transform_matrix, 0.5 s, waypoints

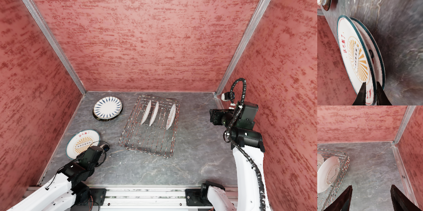R 326 -354 295, 85 -1 -53, -1 -100 0, 59. L 196 338 50, 60 47 -65, -50 -42 -76, 17. Camera -53 -61 799, 63 -1 -77, 0 -100 1
right matrix: 0.530 -0.010 0.848 0.326 -0.005 -1.000 -0.009 -0.354 0.848 0.001 -0.530 0.295; gripper: 0.059
left matrix: 0.630 -0.498 0.596 0.196 -0.777 -0.420 0.470 0.338 0.016 -0.758 -0.652 0.050; gripper: 0.017

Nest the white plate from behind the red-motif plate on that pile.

right matrix: 0.531 -0.009 0.847 0.326 -0.005 -1.000 -0.007 -0.354 0.847 -0.001 -0.531 0.295; gripper: 0.060
left matrix: 0.626 -0.512 0.589 0.171 -0.780 -0.421 0.463 0.317 0.011 -0.749 -0.663 0.075; gripper: 0.016
